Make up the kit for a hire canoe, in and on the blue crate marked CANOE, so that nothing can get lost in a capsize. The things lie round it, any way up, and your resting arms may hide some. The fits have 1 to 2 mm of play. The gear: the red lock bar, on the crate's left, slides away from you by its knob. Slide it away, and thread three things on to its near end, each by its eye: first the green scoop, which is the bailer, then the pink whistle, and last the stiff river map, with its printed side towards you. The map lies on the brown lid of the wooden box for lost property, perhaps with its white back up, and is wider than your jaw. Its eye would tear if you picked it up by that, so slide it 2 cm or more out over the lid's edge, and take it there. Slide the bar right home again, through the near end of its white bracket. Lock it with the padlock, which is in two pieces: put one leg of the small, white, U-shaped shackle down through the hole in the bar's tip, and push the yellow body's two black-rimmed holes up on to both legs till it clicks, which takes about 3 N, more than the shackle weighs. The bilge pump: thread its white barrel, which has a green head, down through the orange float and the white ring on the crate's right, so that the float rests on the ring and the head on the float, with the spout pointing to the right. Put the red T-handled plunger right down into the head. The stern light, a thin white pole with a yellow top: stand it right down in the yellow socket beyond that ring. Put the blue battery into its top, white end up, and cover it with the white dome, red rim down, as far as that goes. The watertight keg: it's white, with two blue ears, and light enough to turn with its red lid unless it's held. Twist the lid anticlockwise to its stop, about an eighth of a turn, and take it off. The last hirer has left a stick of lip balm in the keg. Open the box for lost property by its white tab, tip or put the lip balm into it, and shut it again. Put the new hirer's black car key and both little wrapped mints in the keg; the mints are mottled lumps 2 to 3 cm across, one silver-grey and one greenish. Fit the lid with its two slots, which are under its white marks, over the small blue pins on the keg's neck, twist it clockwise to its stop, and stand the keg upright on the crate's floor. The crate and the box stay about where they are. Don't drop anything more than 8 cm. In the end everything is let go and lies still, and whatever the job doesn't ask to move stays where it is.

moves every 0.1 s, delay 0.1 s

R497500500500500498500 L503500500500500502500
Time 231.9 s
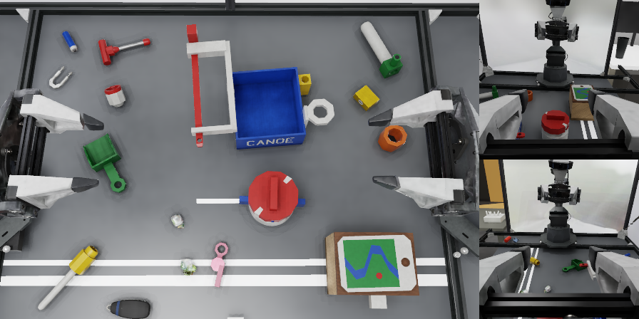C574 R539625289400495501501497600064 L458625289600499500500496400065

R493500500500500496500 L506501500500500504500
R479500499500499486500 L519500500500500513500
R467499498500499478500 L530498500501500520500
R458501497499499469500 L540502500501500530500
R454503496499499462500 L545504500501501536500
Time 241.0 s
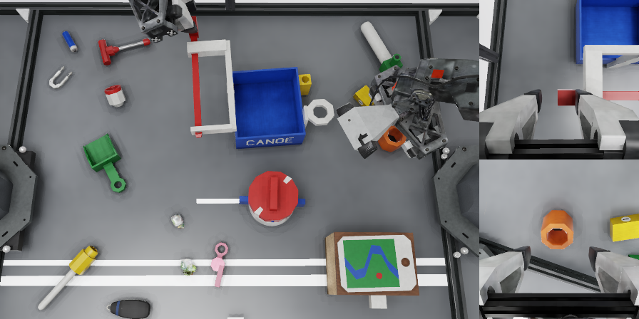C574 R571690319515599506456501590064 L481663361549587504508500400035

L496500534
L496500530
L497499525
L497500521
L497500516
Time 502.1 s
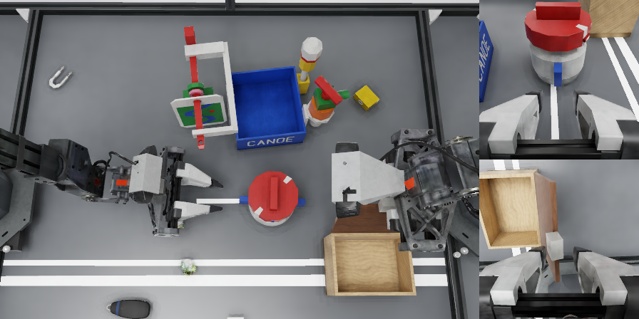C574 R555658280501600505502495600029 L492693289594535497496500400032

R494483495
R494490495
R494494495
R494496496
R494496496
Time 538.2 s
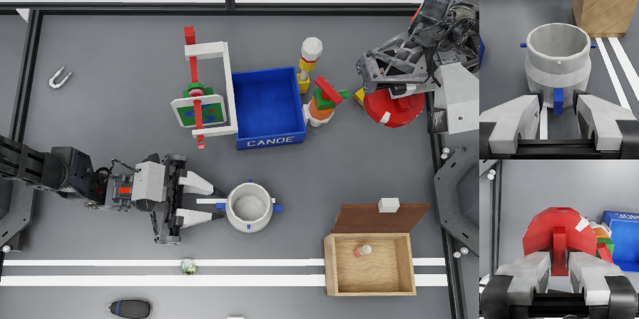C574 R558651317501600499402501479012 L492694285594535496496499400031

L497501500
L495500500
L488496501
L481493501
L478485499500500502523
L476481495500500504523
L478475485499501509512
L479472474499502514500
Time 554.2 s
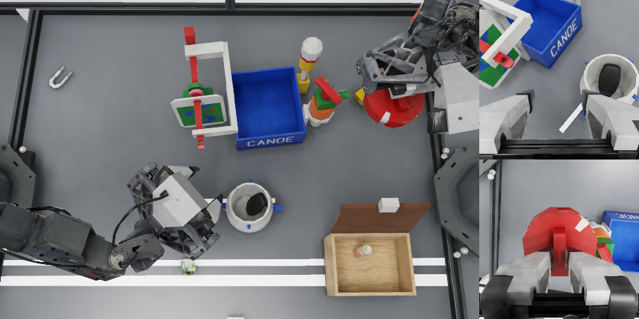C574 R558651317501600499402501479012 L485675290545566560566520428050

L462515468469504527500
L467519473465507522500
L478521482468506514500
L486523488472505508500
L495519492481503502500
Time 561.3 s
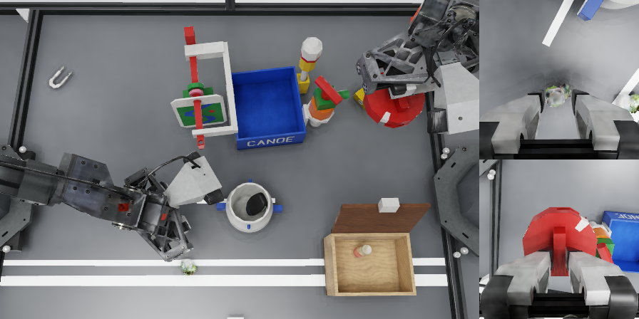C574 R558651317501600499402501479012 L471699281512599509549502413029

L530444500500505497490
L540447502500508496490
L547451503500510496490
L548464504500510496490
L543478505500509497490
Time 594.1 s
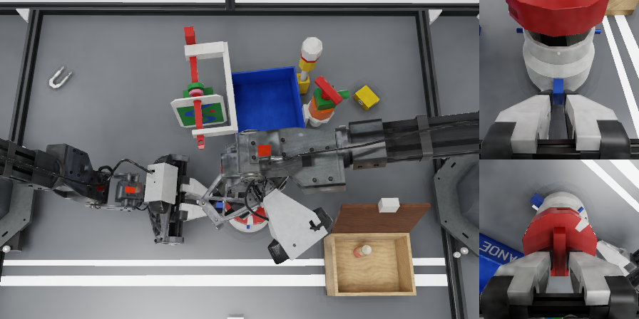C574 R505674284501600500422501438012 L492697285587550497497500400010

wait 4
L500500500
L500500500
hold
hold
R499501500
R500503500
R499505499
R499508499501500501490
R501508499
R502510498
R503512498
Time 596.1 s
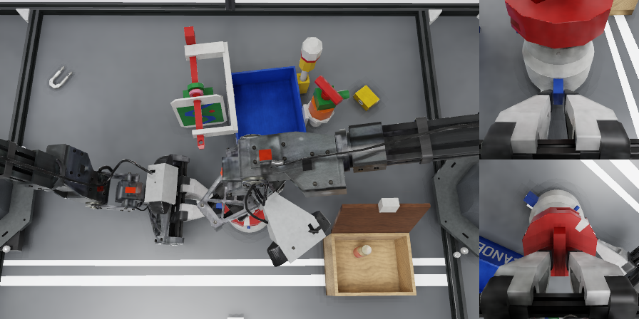C574 R503675283498600501421499438012 L492697285587550497497500400010

R504509499
R503508500
R503508500
R503507500
R503507500
R503507500
R502507500
R502506499
R502506499
R502506499
R501506500
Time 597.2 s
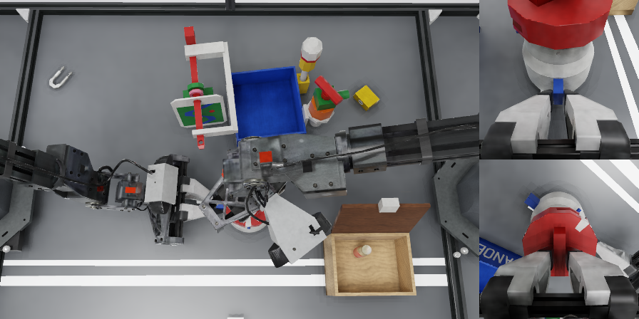C574 R504676283499600501422500438012 L492697285587550497497500400010

R502506500
R501505500
R502506500
R501505500
R501506500
R501505500
R501505500
R501505500
R501505500
R501505500
R501505500
R501503500
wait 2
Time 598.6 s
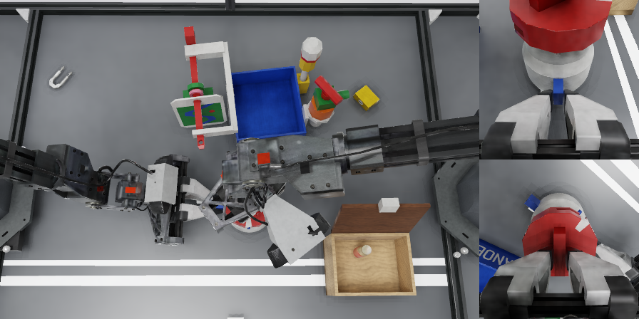C574 R504678283500600501422500438012 L492697285587550497497500400010

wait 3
R500502500
R500503500501500500490
R500504500
R500504499
R500504500
R500504500
R500505500
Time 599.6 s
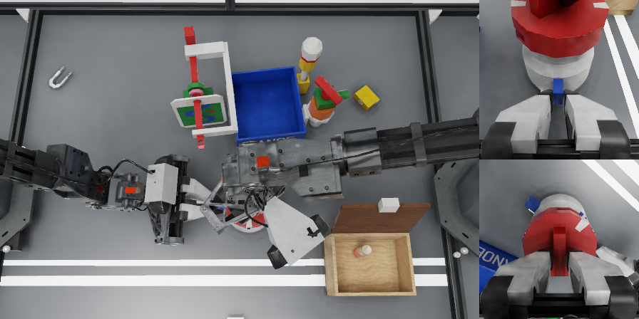C574 R504679283500600502422501438012 L492697285587550497497500400010

R500507500
R500508500
R500509499
R500507499
R500505500
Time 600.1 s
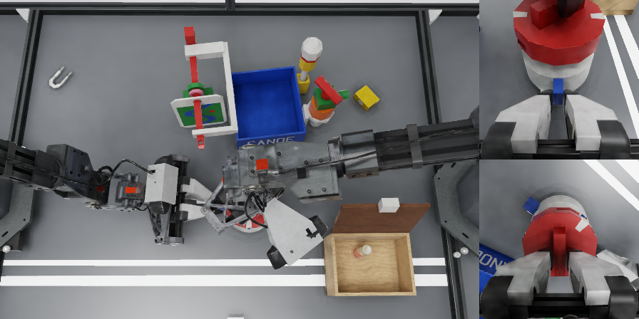C574 R504682283500600502422501438012 L492697285587550497497500400010

R500504500
R500503499
R500500500
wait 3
R500501499500503500490
R500501499500506500490
R499500500500513500490
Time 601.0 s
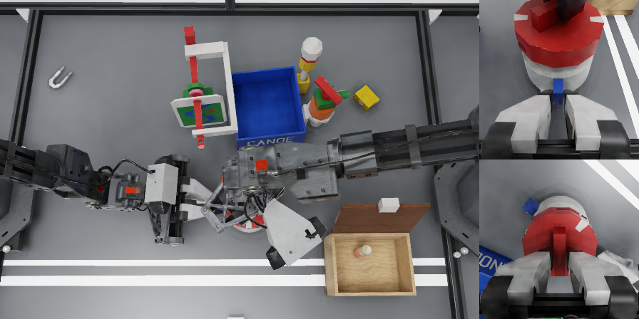C574 R504683283500600502420501440012 L492697285587550497497500400010

R500501500500518500490
R499501500500521500490
R499501500500523500490
R498500500500523500490
R498500500500523500490
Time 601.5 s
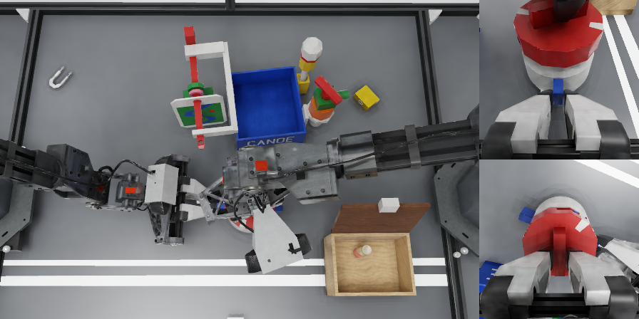C574 R504683283500600502406501467012 L492697285587550497496500400010

R498500500500521500490
R498500500499519500490
R499501500499515500490
R499501500499512500490
R499501500499511500490
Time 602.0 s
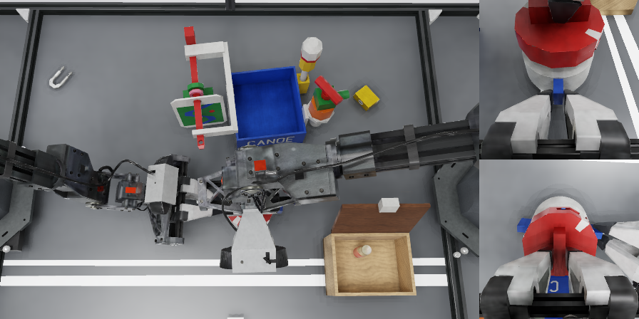C574 R504683283501600502400501496012 L492697285587550497497500400010

R499501500499510500490
R499501500500510500490
R499501500500510500490
R499501500499508500490
R500500500500500500490
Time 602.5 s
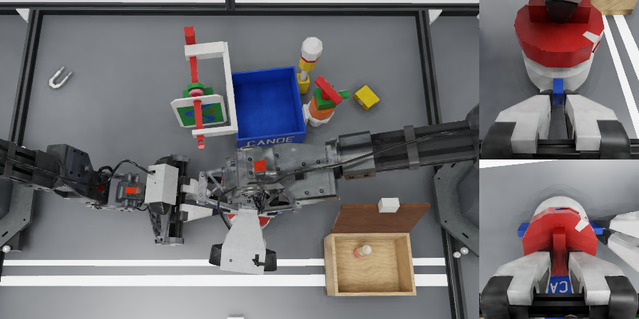C574 R504683283501600502400501509012 L492697285587550497496500400010

R500500500500500500490
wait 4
L500500500500500500523
L499500500500500500523
L495497500500500500517
L491495500
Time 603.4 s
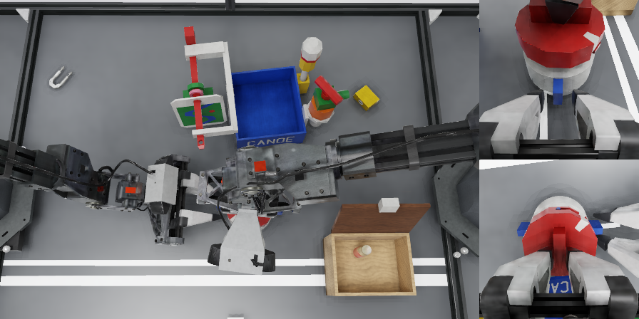C574 R504683283501600502400501510012 L492697285587550497497500400030

L484491502
L478488503500499501500
R500494500 L476488513500497504519
R500489501 L475491524500494508519
R501476501 L475497542499488514510
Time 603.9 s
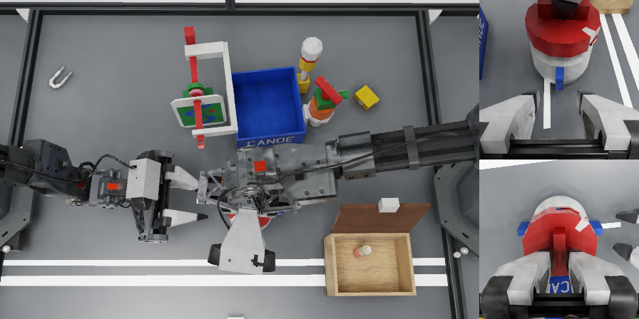C574 R504683283502600502400501510012 L484693287585552499499500400044

R500465501500501501490 L475501554499485518500
R507453506500506500490 L471502560498483520500
R514443510499509500490 L469500561498481520500
R522442523500516501490 L464496558497481520500
R528444533500521502490 L460493554496481520500
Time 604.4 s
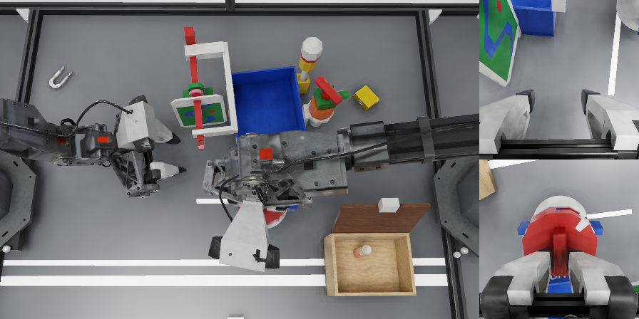C574 R509671285509600502402508518012 L471693311566573516524500403050

R530450545502527506490 L454490549496481520500
R533457551503530509490 L450488546496482519500
R524462551504528508490 L447487541495482519500
R514465549503525507490 L445487538494481518500
R497477547502517504490 L444489537493482517500
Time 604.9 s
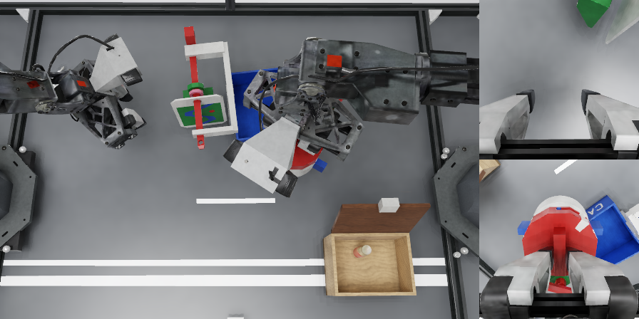C574 R521655304504600503417501556012 L450689331535590525552503414050

R482484548501510503490 L443492537492483516500
R475502551500504502490 L441496536490483514500
R476516554499500502490 L440498535488483512500
R481523546499498503490 L439500529486484510500
R485526537500498504490 L439502524484485509500
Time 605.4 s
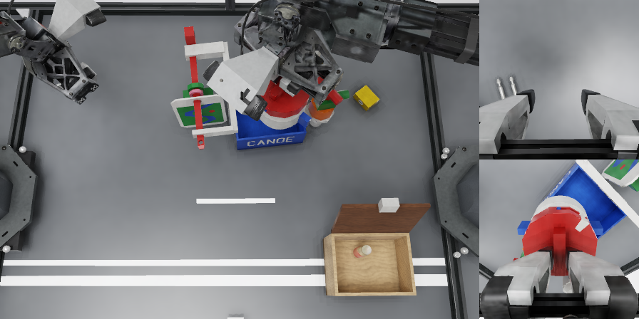C574 R515656326503600502425501566012 L423686346509598517572505430050

R489521521500499503490 L449506517486487507500
R492518509500499503490 L459510512488490504500
R496511502 L475514506492495503500
R499507501 L487515503495497502500
R499502501 L495512502497499501500
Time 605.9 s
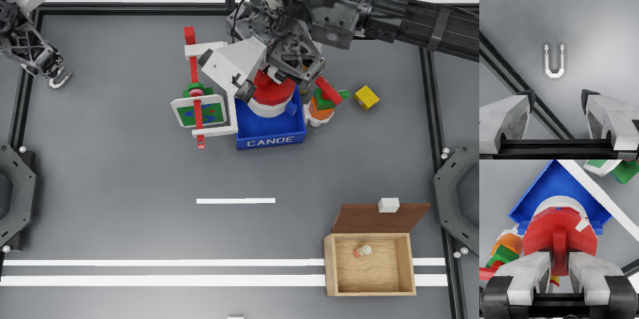C574 R512665333501600502424500566012 L405689352501600501582500443050

L498509500
R499498500 L497507499
R499497500 L496505498
R499497500 L497505498
R499497500 L497505498
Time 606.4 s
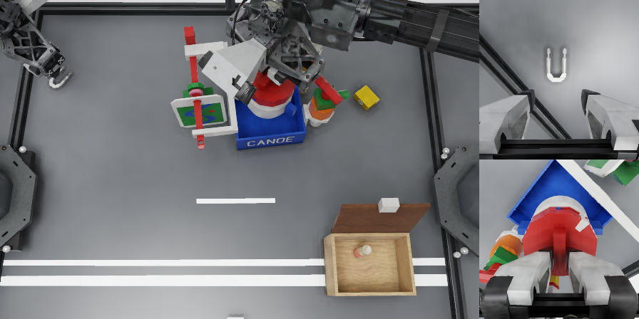C574 R512666333501600502424500565012 L405691352501600501583500444050

R499497500 L497504497
R499497500 L497504498
R500497500 L497504498
R500497500 L497504498
R500498501 L497504498
R500498500 L497504498
R500498500 L497502498
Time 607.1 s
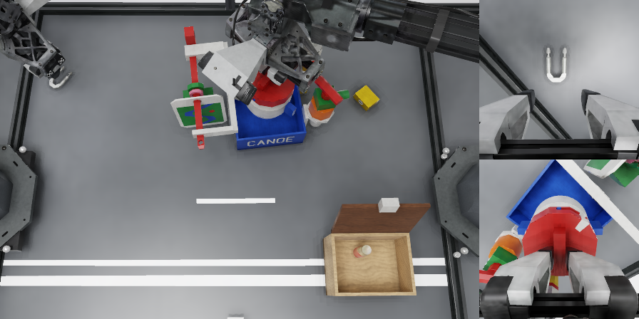C574 R512666333500600501424499565012 L405692352501600500582500443050

R500498500 L498501498
R500498500
R500498500
R500498500
R500498500
R500498500
R501498500
R501498500
R501498500
R500497500
R500497500
R500497500
R500497501
R500497501
R500499501500499500490
R500501501
R500503502501498500490
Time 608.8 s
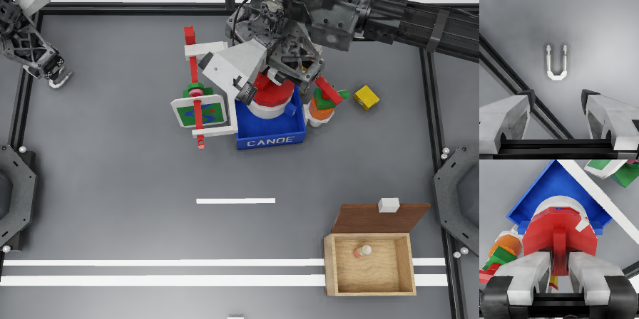C574 R512666333500600501423499564012 L404692352500600499582499443050

R500506502
R501507502501498499490
R501509502
R501510501
R501511501
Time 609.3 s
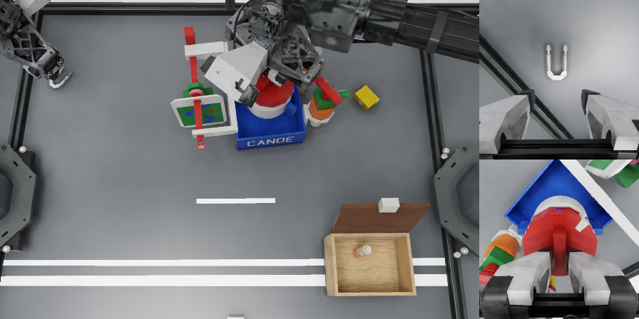C574 R512668333500600502422499562012 L404692352500600499582499443050

R500512501
R501513501
R501512500
R501514501
R501514501
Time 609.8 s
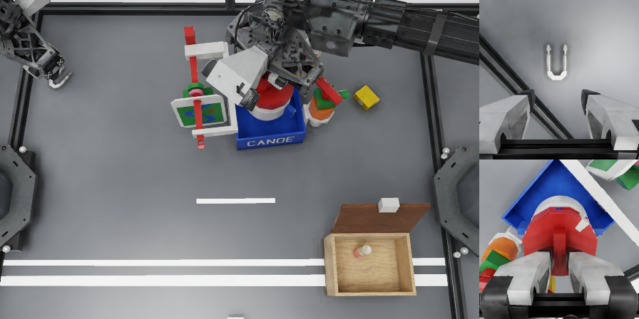C574 R512670333500600503422498562012 L404692352500600499582499443050

R501514501
R501515501
R501516501
R501516501
R501516501
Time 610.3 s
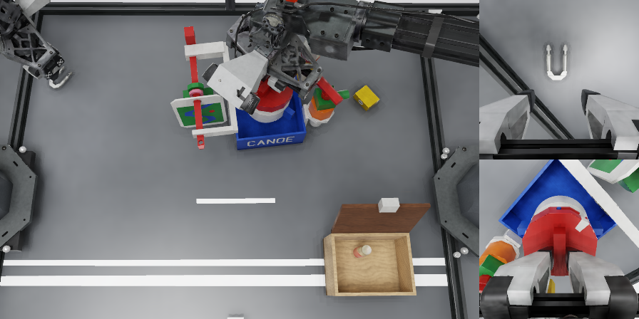C574 R512673333499600503422498562012 L404692352500600499582499443050

R501517501
R501516501
R501515501
R501516500
R501516501
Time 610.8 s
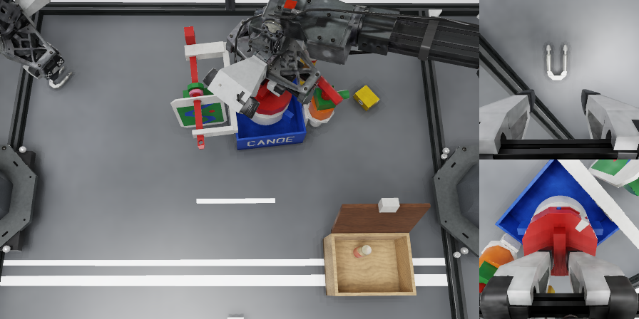C574 R512676333499600503421498562012 L404692352500600499582499443050

R502515500
R502514500
R502511501
R501510501
R501508501
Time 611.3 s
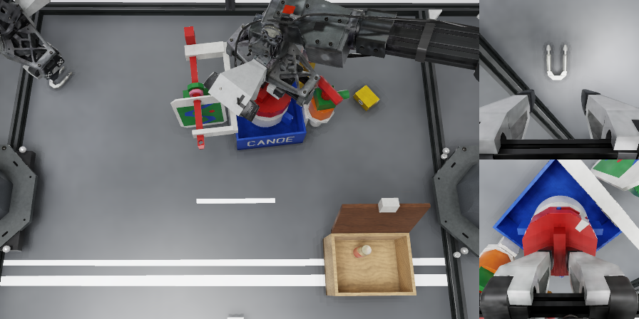C574 R512679333499600503421498562012 L404692352500600499582499443050

R502509501
R501508501
R501508501
R501508501
R501508501
R501508501
R501505501
R501503501
R501503500
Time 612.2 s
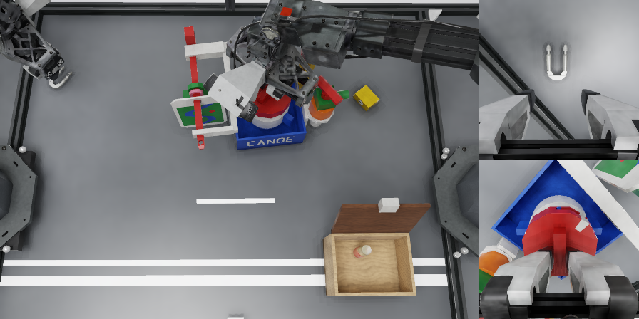C574 R512680334500600503421499562012 L404692352500600499582499443050

R501503500
R501502500
R501502500
R501502500
R501502500
R501502500
R501502500
R501502500
R501502500
R501502501
R501502501
R500500500
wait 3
L500502501
L500503500
L500506500
L499508500
L499508499
L499508500
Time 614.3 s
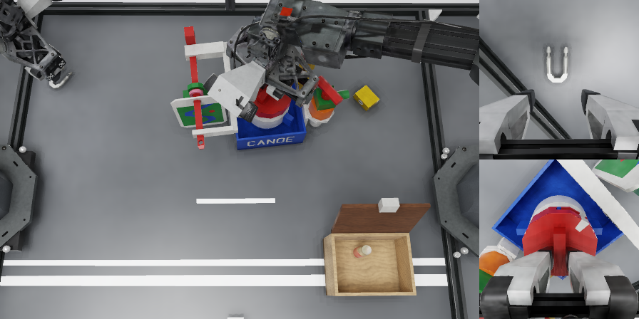C574 R512680334501600503421499562012 L404694352500600499582499443050

L499508500
L499508499
L499509499
L499509499
L499508499
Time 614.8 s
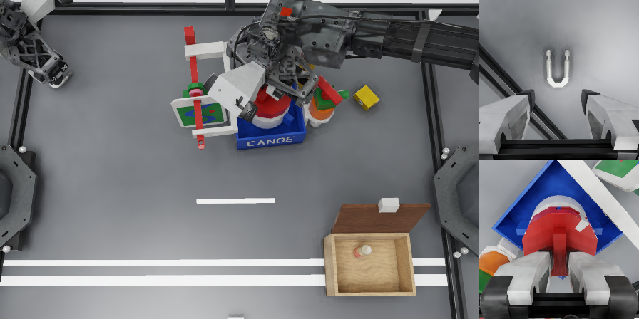C574 R512680334501600503421499562012 L404698352500600499582499443050

L500508499500500500500
L500509499
L500508500
L500508499
L500508499
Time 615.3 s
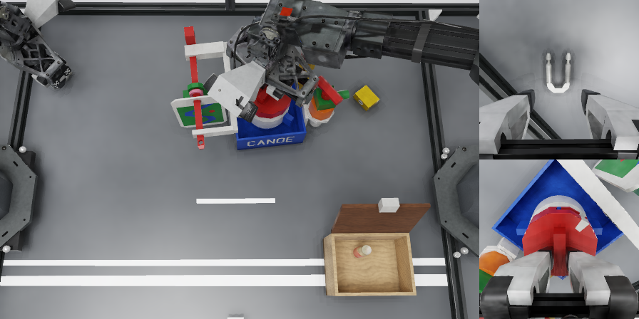C574 R512680334501600503421499562012 L404701352500600499582500443050

L500508499
L500508499
L500509499
L500507499
L500506499
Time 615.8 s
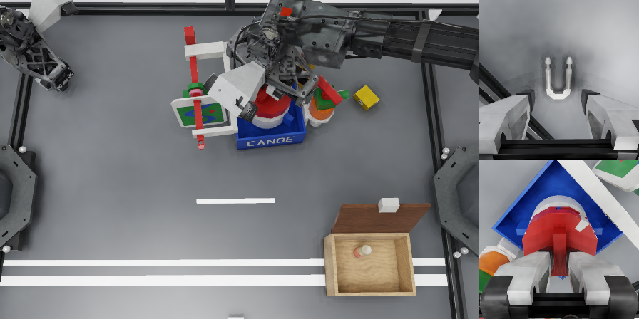C574 R512680334501600503421499562012 L404705352500600499583500444050

L500506499
L500506499
L500505499
L500500500
hold
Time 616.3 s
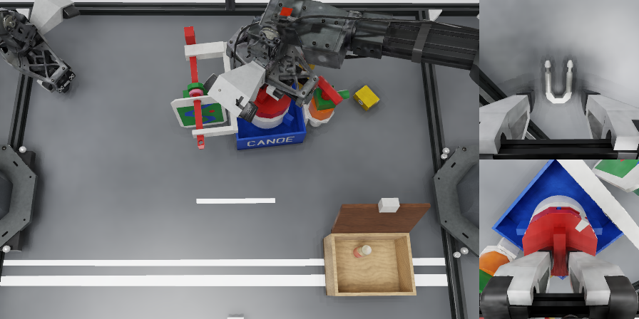C574 R512680334501600503421499562012 L404706352500600499583499444050

L500499500
hold
L500499501500500500460
L500499501500500500460
L500499501501500500464
L500499502501500500474
L500499501501500500474
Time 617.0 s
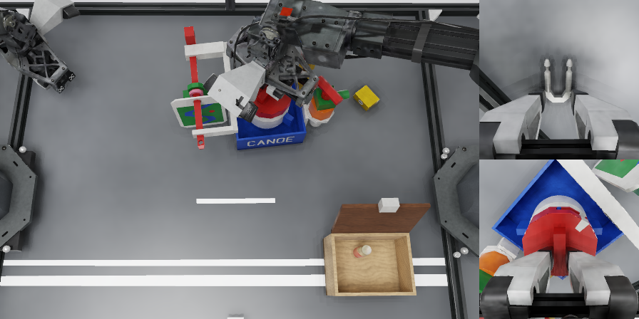C574 R512680334501600503421499562012 L404706352500600499583499444027

L500499501500500500474
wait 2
L500499501
L500499501
L501499501
L501499501
L500499501
L500499501
L501499501
L501499501
L500499501
L500499501
L501499501
L501499501
L500499501
L500499501
L501499501
L501499501
L500499501
L500499501
L501499501
L501497501
L500495501
R499500500500500500516 L503488500501499500490
R499500500500500500516 L506480501501497499490
R499498500500500501513 L517476497502491499490
R500496500 L526476493502486499490
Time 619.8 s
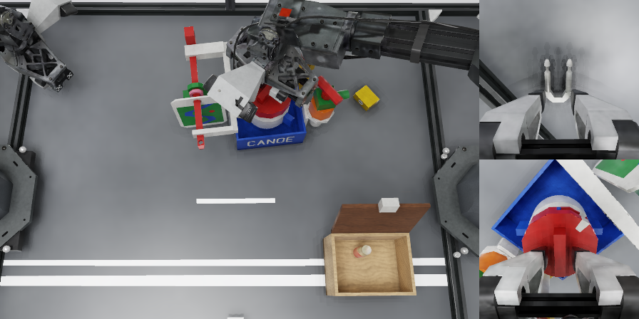C574 R512681334501600503421499562026 L404703350500600497585499447027

R499488499 L539480486502480500490
R499482499 L545484481502476500490
R499471496 L548487475502474500490
R497462493501501503500 L547489471502473499490
R500456480501506504510 L543490470502474499490
